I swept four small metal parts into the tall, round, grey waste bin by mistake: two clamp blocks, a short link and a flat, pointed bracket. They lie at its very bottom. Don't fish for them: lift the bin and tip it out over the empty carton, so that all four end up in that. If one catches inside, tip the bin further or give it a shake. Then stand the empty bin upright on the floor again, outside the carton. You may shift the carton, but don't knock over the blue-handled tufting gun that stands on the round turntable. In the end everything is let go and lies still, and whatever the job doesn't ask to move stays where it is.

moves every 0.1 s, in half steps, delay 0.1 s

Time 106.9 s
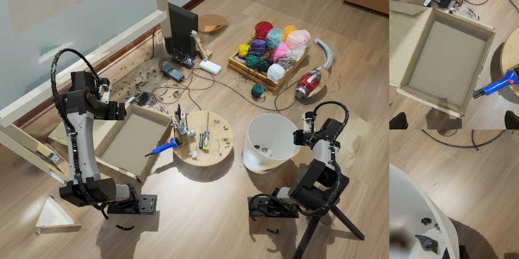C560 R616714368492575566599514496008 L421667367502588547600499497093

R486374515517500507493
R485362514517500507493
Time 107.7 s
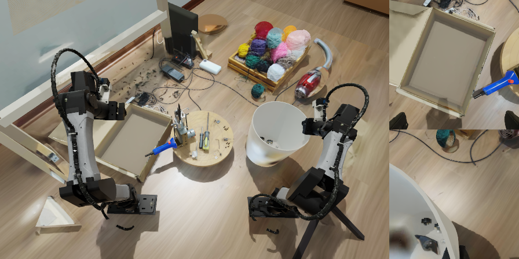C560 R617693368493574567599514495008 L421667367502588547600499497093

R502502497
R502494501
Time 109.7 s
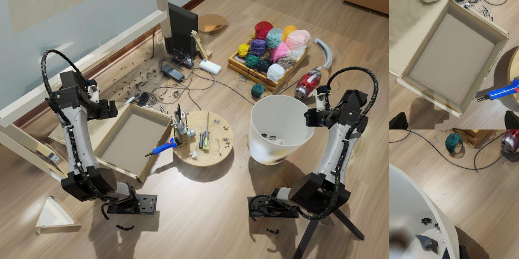C560 R609671369492574567600504508008 L406673369500591542597490523093

R344400481500460523493 L390522498496436459500
R327424459498454527493 L390524487499436458500
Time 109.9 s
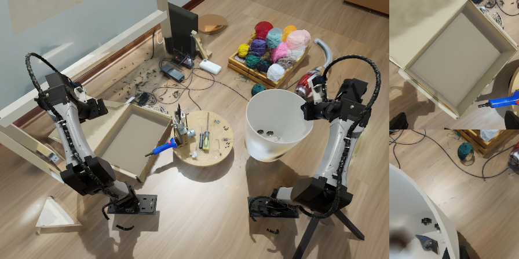C560 R599662369485573566598503519008 L395675369500592540590482541093

R320432444499452530493 L389524480502434457500
R322444440497450529493 L391524469504434458500
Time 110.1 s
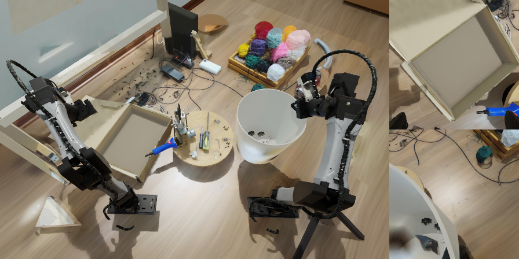C560 R586660367473575561594507533008 L384678367501592539578475557093

R327446439497450529493 L390524462506434457500
R334452443496448523493 L391526448509432457500
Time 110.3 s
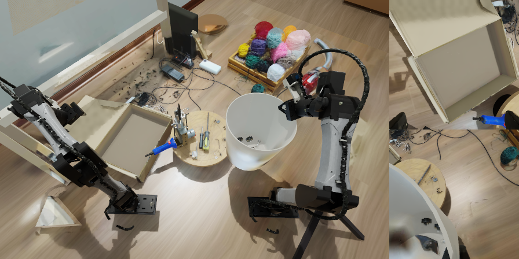C560 R572658363462575554588511546008 L373681364502592539563468571093

R343460448493448519493 L392528439510432455500
R347464448497448517493 L393528429512432456500
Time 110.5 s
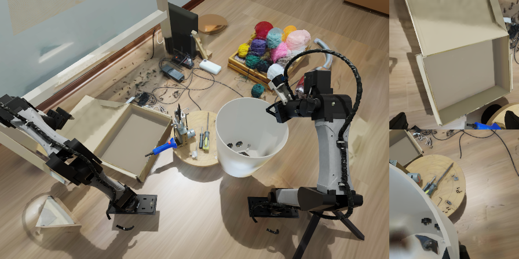C560 R560656359453575547579512559008 L362685358504591541544462581093

R349470449498448515493 L396528424513432457500
R349468449503448515493 L406530411518432457500
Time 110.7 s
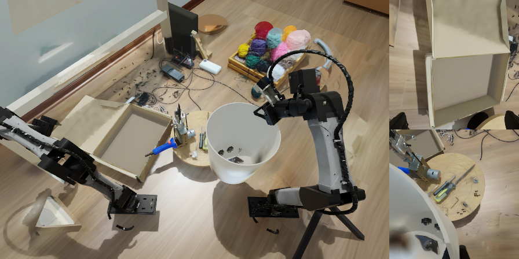C560 R548656355446576537569514571008 L352688351504590543523457587093

R346458454509448517493 L409530401520430458500
R348458451509450517493 L415530391522430458500
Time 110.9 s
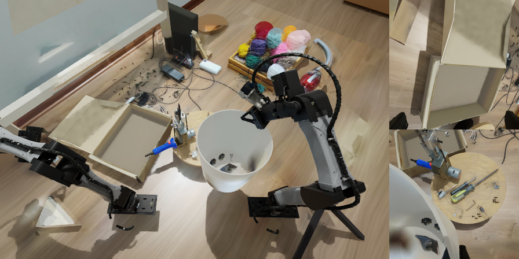C560 R536656350440576526555515582008 L343692341503588547501453588093

R350462448509452517493 L419530386524430459500
R355468439504454516493 L434530387527434462500
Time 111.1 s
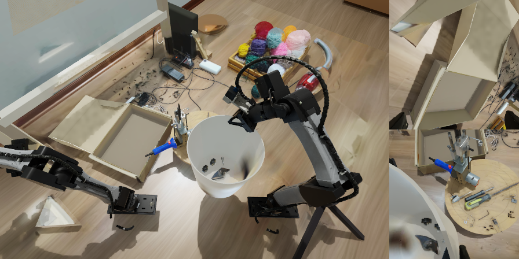C560 R523656345436575518541513590008 L334695330501586551480450584093

R359472432503456515493 L447528388527436465500
R375472437503462515493 L464518407527446469500
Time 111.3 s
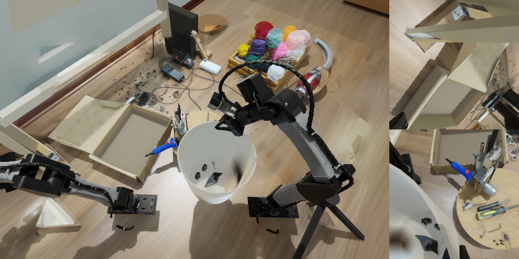C560 R512657339435575508527513595008 L329699319498583555460449576093

R388472442503466515493 L470512425524456475500
R414470457502476517493 L482504455520470482500
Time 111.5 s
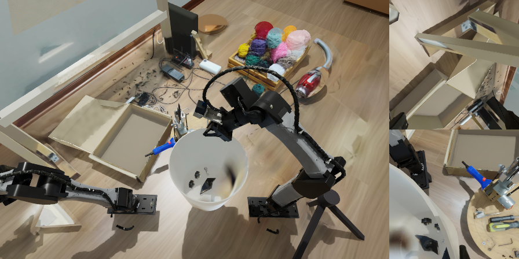C560 R503658334434575501516513598008 L325701310494581558447448567093

R431466467503482518493 L493500475518480485500
R470480480502492508493 L503496495513488489500
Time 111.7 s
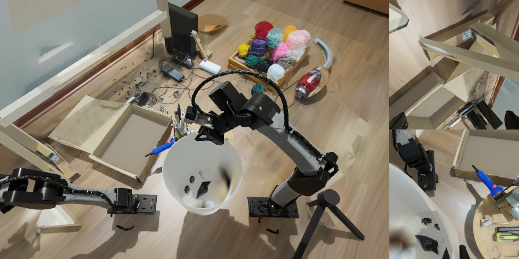C560 R498659331434575497511513599008 L323702306493580560442448562093

R497492489502496501493 L505492503512494491500
R506490494 L506492506509496492500
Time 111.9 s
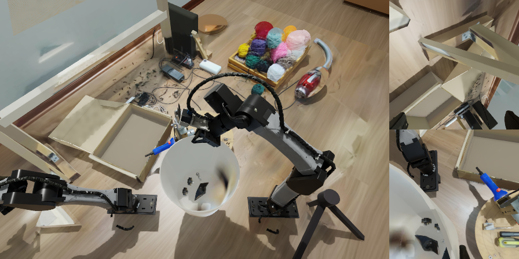C560 R497660331435576497509512599008 L323702306492579561440448561093

R503486495 L506494506508498493500
R500484493 L507496504508498493500
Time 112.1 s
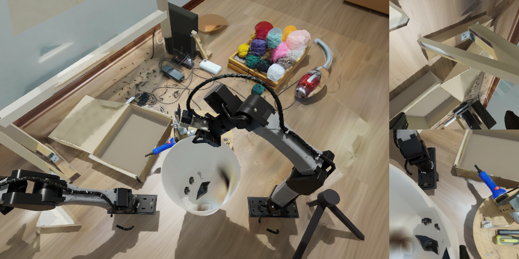C560 R498660331436577497509511599008 L323702306492579561440448561093

R498482492496500507493 L507496504508498493500
R496480491496500507493 L507496504508498493500
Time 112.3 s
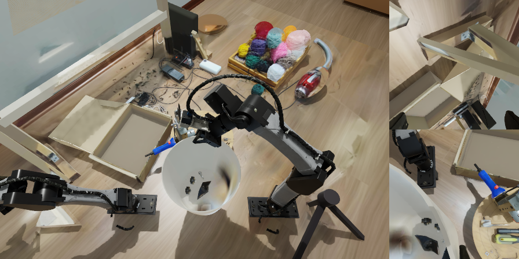C560 R498661331437577497509510599008 L323702306492579561440447561093

R496480491496500507493 L507496504508498493500
R495480493496502507493 L507496504508498493500
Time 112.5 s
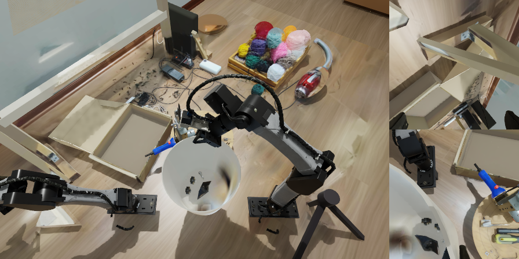C560 R498661331437578497509511599008 L323702306492579561440447561093

R495480493496500507493 L507496504508498493500
R495478493495500509493 L507496504506498494500
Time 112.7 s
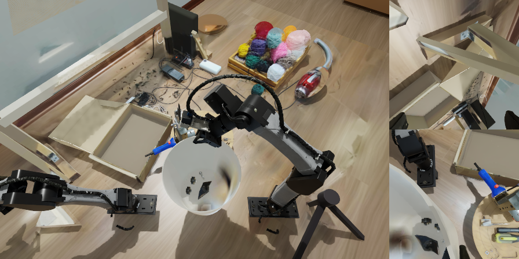C560 R499661331437578498509510599008 L323702306493578562439447559093

R493478492495500509493 L505498503505500496500
R493478492495500509493 L503498502
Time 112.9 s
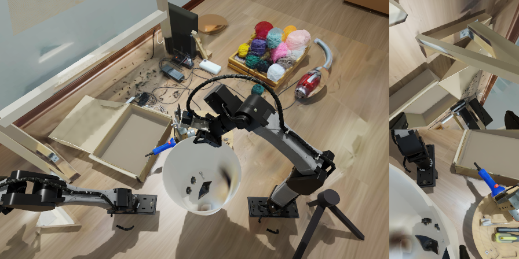C560 R499661331437578497509510599008 L324702306493577563439447559093

R493478492495500509493
R493478492495500509493
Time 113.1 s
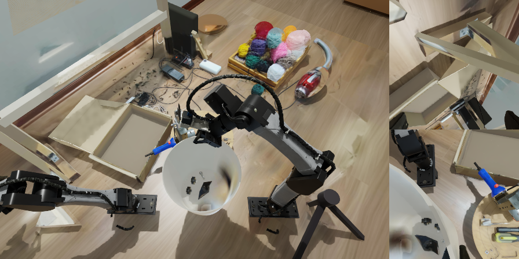C560 R499661331437578497509510599008 L324701307494577563438447558093

R493478492495500509493
R493478492495500509493
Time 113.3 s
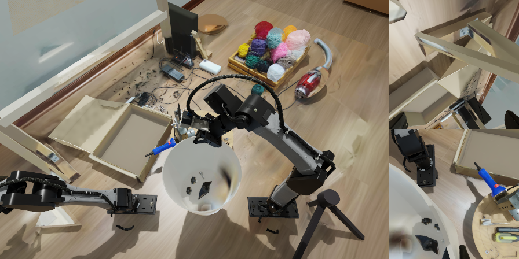C560 R499661331437578497509510599008 L324701307494577564438447558093

R477430489503502527493
R461386484511504545493
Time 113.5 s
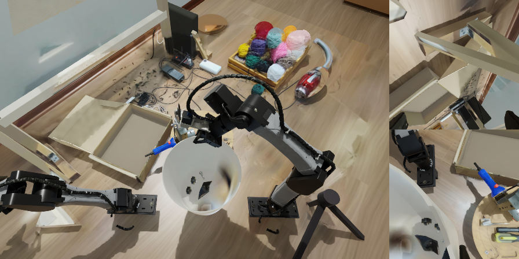C560 R499659331436577498509510599008 L324701307494577564438447558093

R445362487519506555493
R439352490529508558493
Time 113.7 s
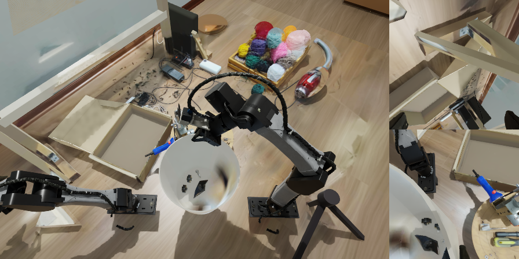C560 R495653330430572501510508599008 L324701307494577564438447558093

R431348499535512560493
R423346513539518560493
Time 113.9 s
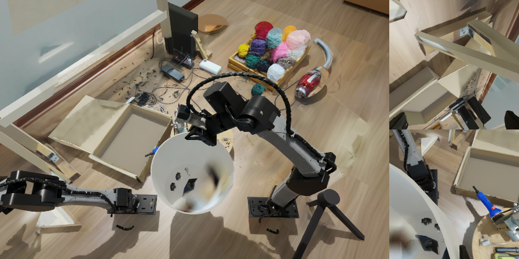C560 R489646328423564504508504600008 L324701307494577564438447558093

R422332522543524565493
R418320529547530571493
